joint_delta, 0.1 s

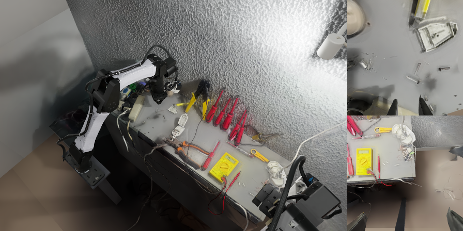R joints -14 78 99 -85 -7 -10, 274 -354 308, 46 2 -89, -1 -100 -3, 92. L joints -4 133 117 -77 0 25, 443 278 68, -2 0 -100, -49 -87 1, 21. Camera -19 -222 986, 41 35 -84, 66 -76 0

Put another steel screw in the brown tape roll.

L477500441560499596501
